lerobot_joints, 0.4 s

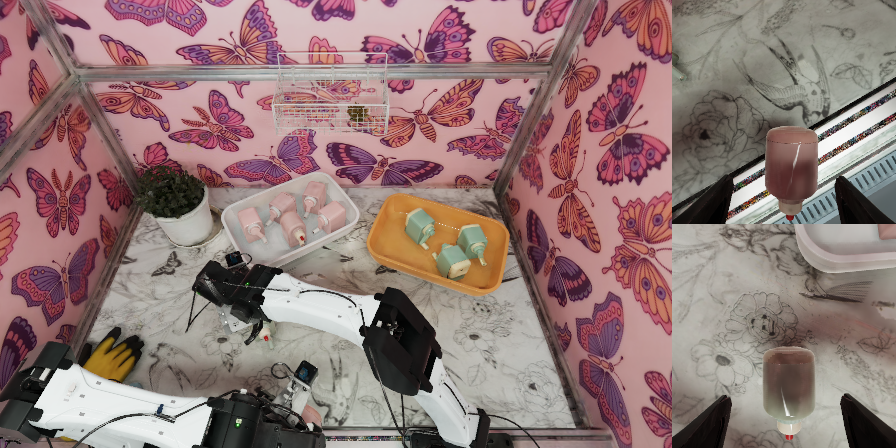R joints 66 124 108 -54 19 37, 258 129 122, 43 18 -88, 42 -91 2, 82. L joints -98 82 59 -56 -27 -65, 36 22 123, 41 -24 -88, -52 -86 -1, 77. Camera -132 -60 879, 64 1 -77, 0 -100 -1
{"right_j1.pos": 65.9, "right_j2.pos": 123.6, "right_j3.pos": 108.4, "right_j4.pos": -54.2, "right_j5.pos": 19.0, "right_j6.pos": 36.8, "right_grip.pos": 88, "left_j1.pos": -98.5, "left_j2.pos": 81.7, "left_j3.pos": 58.7, "left_j4.pos": -56.3, "left_j5.pos": -26.9, "left_j6.pos": -64.5, "left_grip.pos": 82}

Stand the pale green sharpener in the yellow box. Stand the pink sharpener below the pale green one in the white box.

{"right_j1.pos": 64.8, "right_j2.pos": 126.6, "right_j3.pos": 101.6, "right_j4.pos": -43.5, "right_j5.pos": 18.4, "right_j6.pos": 35.9, "right_grip.pos": 95, "left_j1.pos": -97.6, "left_j2.pos": 87.0, "left_j3.pos": 51.1, "left_j4.pos": -42.2, "left_j5.pos": -26.6, "left_j6.pos": -62.4, "left_grip.pos": 95}
